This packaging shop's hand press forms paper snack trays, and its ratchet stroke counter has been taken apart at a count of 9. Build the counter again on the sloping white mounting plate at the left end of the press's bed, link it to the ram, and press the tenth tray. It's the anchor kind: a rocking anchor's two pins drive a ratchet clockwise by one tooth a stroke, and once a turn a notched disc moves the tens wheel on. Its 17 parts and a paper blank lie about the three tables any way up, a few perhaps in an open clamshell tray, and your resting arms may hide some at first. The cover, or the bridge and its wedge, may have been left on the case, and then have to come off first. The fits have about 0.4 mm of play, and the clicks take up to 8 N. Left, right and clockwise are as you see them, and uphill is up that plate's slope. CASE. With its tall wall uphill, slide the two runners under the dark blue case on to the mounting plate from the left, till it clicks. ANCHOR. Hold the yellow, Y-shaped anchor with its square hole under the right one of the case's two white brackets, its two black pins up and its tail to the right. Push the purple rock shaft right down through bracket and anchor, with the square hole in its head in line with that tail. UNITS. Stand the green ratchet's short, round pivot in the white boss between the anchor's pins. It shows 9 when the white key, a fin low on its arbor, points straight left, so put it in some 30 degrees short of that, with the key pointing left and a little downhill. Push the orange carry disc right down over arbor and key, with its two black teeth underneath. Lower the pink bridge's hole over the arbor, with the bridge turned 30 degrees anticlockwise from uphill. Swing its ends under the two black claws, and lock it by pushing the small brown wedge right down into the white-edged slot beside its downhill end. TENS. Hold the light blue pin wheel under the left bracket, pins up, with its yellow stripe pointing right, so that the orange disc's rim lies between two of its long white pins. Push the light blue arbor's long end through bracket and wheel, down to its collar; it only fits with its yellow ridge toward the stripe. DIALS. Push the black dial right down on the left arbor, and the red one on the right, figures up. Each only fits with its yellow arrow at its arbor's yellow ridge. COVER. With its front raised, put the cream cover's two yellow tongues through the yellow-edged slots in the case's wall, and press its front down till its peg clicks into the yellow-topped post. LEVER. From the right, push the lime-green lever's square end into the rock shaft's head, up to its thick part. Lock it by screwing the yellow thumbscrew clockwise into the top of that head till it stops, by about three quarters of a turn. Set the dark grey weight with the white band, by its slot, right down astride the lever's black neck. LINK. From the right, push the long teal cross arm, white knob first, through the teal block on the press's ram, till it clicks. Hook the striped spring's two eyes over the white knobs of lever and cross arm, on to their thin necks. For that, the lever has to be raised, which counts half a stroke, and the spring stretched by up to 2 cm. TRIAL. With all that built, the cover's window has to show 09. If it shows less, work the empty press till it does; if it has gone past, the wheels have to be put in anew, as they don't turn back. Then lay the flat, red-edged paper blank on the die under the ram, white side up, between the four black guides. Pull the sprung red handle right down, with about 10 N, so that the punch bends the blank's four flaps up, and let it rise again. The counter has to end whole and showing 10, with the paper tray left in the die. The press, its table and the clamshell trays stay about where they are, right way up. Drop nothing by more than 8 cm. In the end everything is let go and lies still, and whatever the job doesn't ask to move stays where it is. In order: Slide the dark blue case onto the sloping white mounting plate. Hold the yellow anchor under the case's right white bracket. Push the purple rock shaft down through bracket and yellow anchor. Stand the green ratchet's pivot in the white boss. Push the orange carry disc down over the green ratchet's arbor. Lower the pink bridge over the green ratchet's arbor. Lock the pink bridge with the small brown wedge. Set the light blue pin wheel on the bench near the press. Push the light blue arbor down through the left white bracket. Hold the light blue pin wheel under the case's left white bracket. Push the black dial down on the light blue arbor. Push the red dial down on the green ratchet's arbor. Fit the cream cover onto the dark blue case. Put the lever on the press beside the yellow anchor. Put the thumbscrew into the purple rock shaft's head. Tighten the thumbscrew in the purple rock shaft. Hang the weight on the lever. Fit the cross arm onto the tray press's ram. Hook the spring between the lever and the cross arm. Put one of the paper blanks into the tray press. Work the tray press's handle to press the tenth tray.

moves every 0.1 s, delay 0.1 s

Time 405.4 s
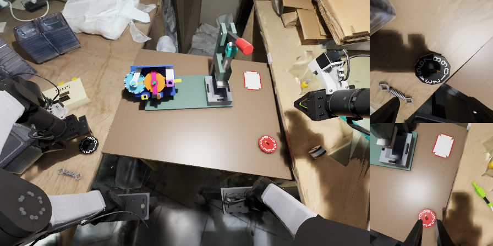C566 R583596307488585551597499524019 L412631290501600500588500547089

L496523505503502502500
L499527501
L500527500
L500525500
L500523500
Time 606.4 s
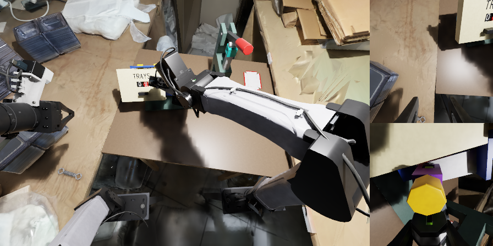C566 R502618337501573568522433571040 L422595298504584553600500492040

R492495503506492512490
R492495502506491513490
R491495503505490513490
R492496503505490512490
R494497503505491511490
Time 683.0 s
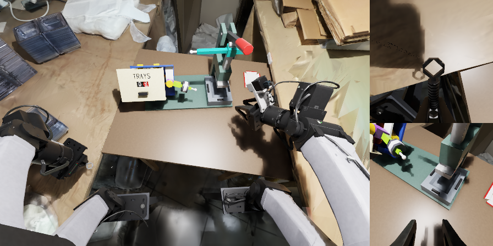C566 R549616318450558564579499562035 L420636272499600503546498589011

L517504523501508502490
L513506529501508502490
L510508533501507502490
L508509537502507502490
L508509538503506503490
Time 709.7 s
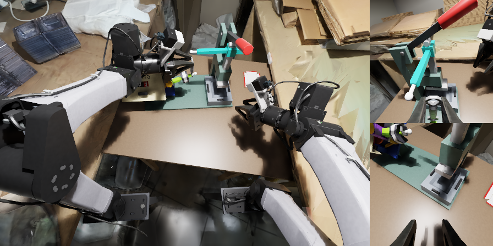C566 R549616318450558564579499562036 L509592342595515527524518405021

L498495497506504495490
L499497497506504497490
L499497497506504497490
L499497497506504497490
L499497497506503497490
L500498497506503497490
L500498498506503497490
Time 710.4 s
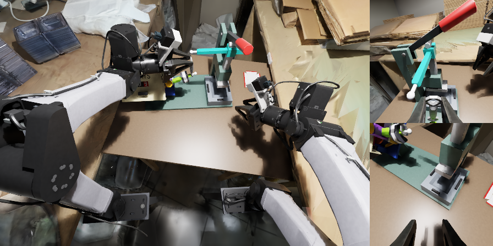C566 R549616318450558564579499562036 L508591342595513527525517405021

L500497498506503497490
L500497499505503498490
L501498500504502499490
L502499500503502499490
L502499501503501500490
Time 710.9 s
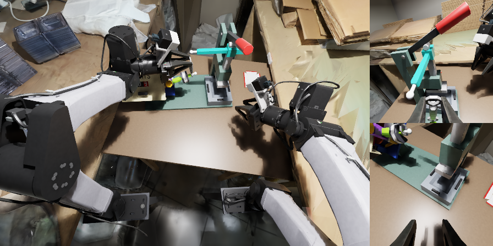C566 R549616318450558564579499562036 L507591341596510525523519405021

L502498501
L502497501
L501497501
L500497501
L500497501
L500497501
L500497501
L500497501
L500497502
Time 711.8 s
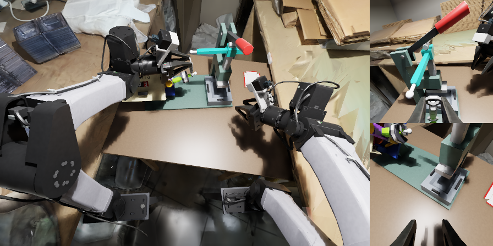C566 R549616318450558564579499562036 L507591341596510524522520405021

L500497502
L500497502
L500497502
L500497502
L500497502
L500498502
L499492501500500497490
L499487501500501494490
L497488501496501491490
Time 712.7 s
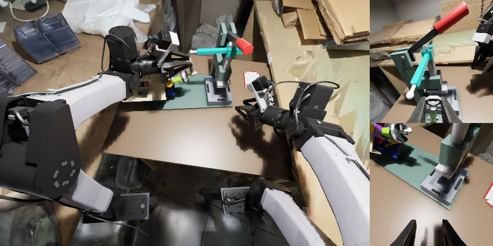C566 R549616318450558564579499562036 L507590341597509524522521405021

L495492501494502490490
L494500502490501492490
L494505503487500493490
L495509504484498496490
L496512506481498497490
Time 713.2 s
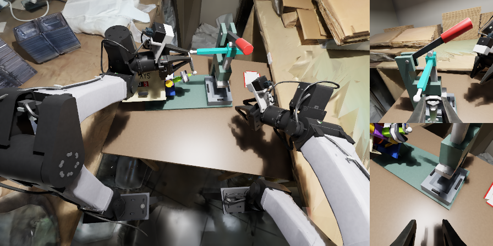C566 R549616318450558564579499562036 L506588343597502523523511403021

L496512507480498498490
L496512509478498498490
L496512509477499499490
L497513509476499500490
L497513508477500502490
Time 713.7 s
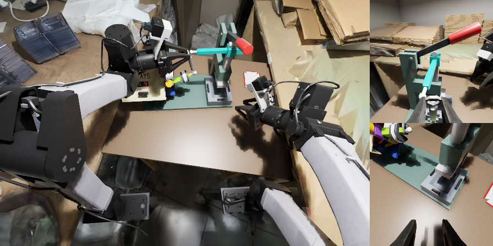C566 R549616318450558564579499562036 L506588345597502524524500403021

L498514507479500502490
L498513507480500502490
L497512506482500502490
L497509506485499502490
L497506506489499501490
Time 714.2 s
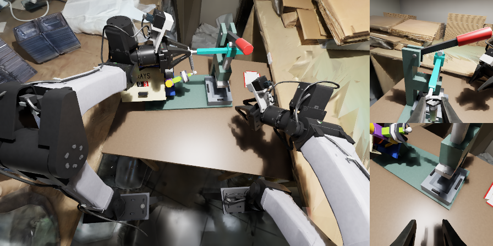C566 R549616318450558564579499562036 L506588348597507524524488404021

L497507504491499501490
L497508503492499500490
L497507503492499500490
L497507503492499500490
L497507503493499500490
L497507503493499500490
L497507502493499500490
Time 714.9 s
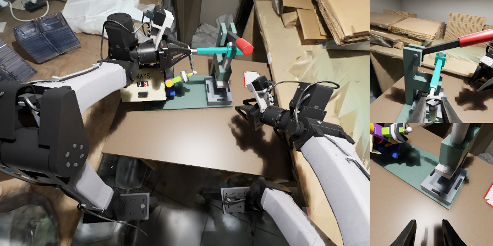C566 R549616318450558564579499562036 L506587349597508524524486404021

L497507502494499500490
L497506501495499500490
L497506501495499501490
L497505500496499501490
L498503500
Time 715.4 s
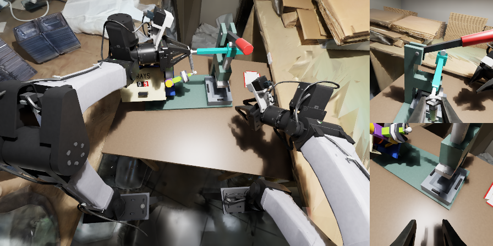C566 R549616318450558564579499562036 L506588350597509524525482405021

L499502499
hold
hold
hold
hold
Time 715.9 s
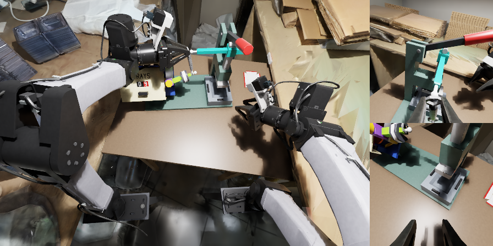C566 R549616318450558564579499562036 L506589350596510524526480406020

hold
L500503498500500501490
L501507499499500503490
L502508498498500505490
L503507498498501506490
L504504498499501506490
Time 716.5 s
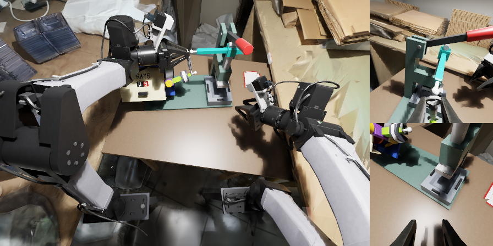C566 R549616318450558564579499562036 L505591350596513524527478406020

L506504498499501506490
L506506497499501507490
L507506497499501508490
L508505497499501508490
L508504497499502508490
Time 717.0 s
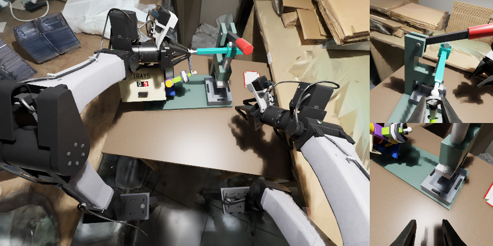C566 R549616318450558564579499562036 L506591350595519523527479406020

L508500498501502506490
L509497499502502504490
L508501499501502502490
L507502499
L507502499
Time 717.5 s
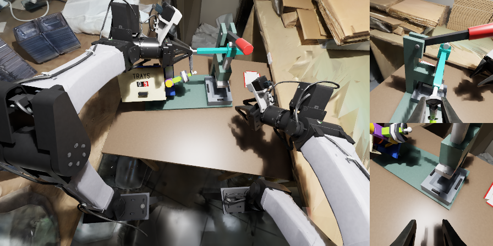C566 R549616318450558564579499562036 L507589350594524523528482406021

L507502499
L507502499
L505502500
L504500500
L504498500
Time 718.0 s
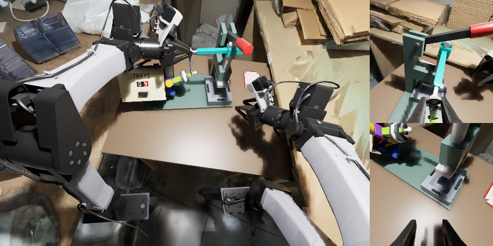C566 R549616318450558564579499562036 L508590350594525522527481406021

L504497500
L503497500
L503498500
L502498500
L502499500
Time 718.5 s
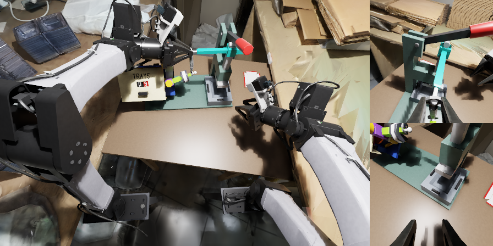C566 R549616318450558564579499562036 L508590350594525522527481406021

L501498500
L501498500
L501498500
L501498500
L501498500
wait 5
L499504499499500503490
L499508498498500505490
L500509498497500508490
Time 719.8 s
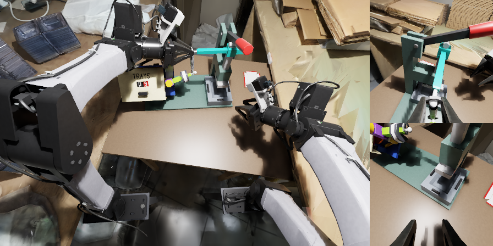C566 R549616318450558564579499562036 L509590350594525522526483405020

L501511498496500509490
L501511499496499510490
L501510499496499510490
L500510500497499508490
L499510500497499506490
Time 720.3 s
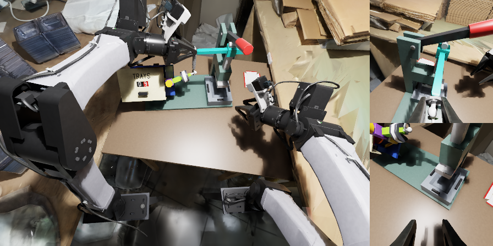C566 R549616318450558564579499562036 L511589350593531520525485404021

L497512500497498505490
L496513500496498504490
L495514500495498504490
L495515499494497504490
L495514499495498504490
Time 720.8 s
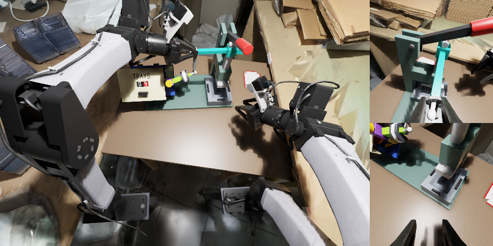C566 R549616318450558564579499562036 L512590350592533519525485404021

L495513499496498503490
L496513499496498503490
L496512499496498503490
L495512499496498503490
L495512499496498503490
L496512499496498503490
L496512499496498503490
L496512499496498503490
L496511499496498503490
L496511500496498503490
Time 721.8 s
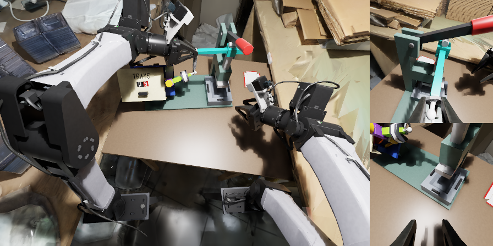C566 R549616318450558564579499562036 L512590350592533519525486404021

L496510500496498503490
L497510499495498502490
L498509499495498502490
L499505499497499500490
L499505499497499500490
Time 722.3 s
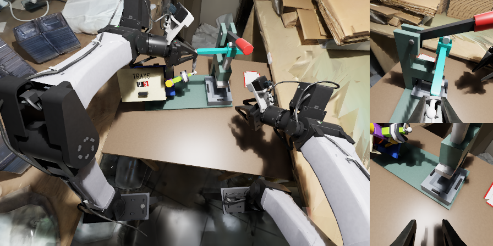C566 R549616318450558564579499562036 L512592350592535520526485405021

L499505499
L499505499
L499505499
L499505499
L499504499
L499502499
L499502499
L499502499
L500500500500500500490
L500497502501500500490
L500497501
L500497501
L500497501
L500497501
L500497501
L500497501
L500497501
L500497501
L500497501501500500519
L500497501501500500518
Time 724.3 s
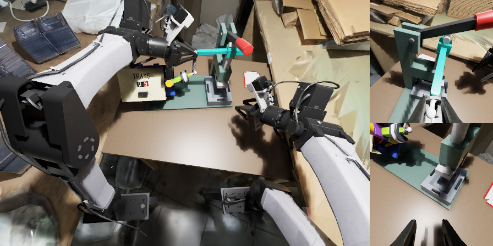C566 R549616318450558564579499562036 L512592350592535520526484405021

L500497501501500500516
L502493501503502498500
L502492501504502498500
L502492501504502498500
L500492498503503498500
L498493495502504498500
L493492494502504498500
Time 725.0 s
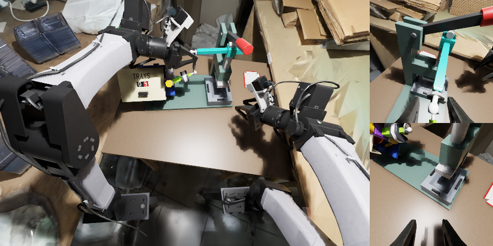C566 R549616318450558564579499562036 L511594350590538521529483406038

L489492493502504498500
L487491492502504498500
L487490492502504498500
L489488491502504498500
L491487491503504498500
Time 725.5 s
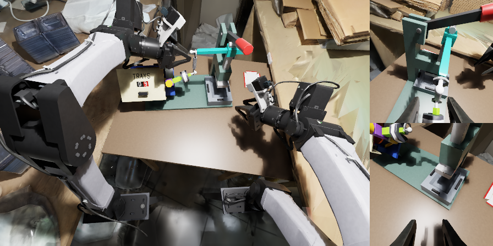C566 R549616318450558564579499562036 L505594350590538520529482406038

L495486491503504498500
L496486491503504498500
L496485491503503498500
L495484492503503497500
L495484492503503497500
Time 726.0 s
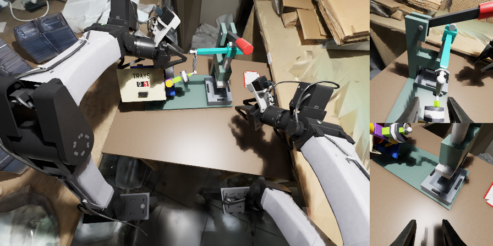C566 R549616318450558564579499562036 L502594350590538520528482406038

L496484493504503498500
L498483494505502498500
L500483494505502498500
L501483493504502498500
L501483493504502498500
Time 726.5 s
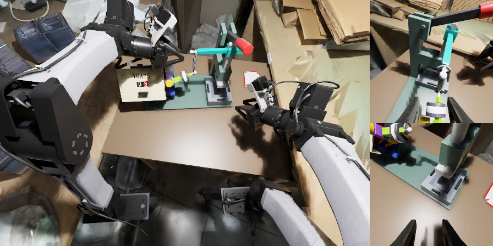C566 R549616318450558564579499562036 L500594351590538521529482406038

L501483493504503498500
L501484493504503498500
L501483493504503498500
L501485493504502498500
L501487494503502498500
L501490496503501499500
L500496498
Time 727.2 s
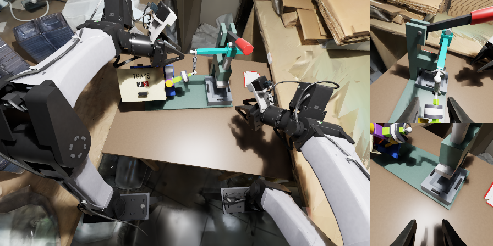C566 R549616318450558564579499562036 L501590349591535520527485405038

hold
L500503501
L500503501
L500503501
L500503501
L500503501
L500503501
L500503501
L500503501
L500503501
L500503501
L500503501
L500503501
L500503501
L500503500
R505499508501503499540 L493505501497497502500
R510498515503506498540 L486508501495494505500
